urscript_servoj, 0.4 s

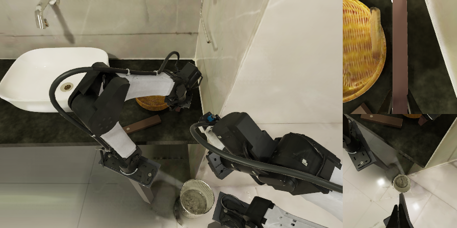R joints 73 52 60 -68 7 12, 80 -33 214, 27 45 -85, 86 -50 0, 0. L joints -20 84 49 -31 -14 -26, 316 160 74, 45 10 -89, 17 -98 -3, 17. Camera -146 -15 705, 51 24 -83, 41 -91 0
servoj([1.2739, 0.8998, 1.0490, -1.1901, 0.1281, 0.2062]) # right
rq_move(255) # right
servoj([-0.3522, 1.4644, 0.8512, -0.5490, -0.2502, -0.4593]) # left
rq_move(209) # left

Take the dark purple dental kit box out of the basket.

servoj([1.2320, 0.9600, 1.0701, -1.1619, 0.1147, 0.1913]) # right
servoj([-0.3176, 1.1155, 0.6654, -0.5311, -0.2705, 0.0181]) # left
rq_move(251) # left
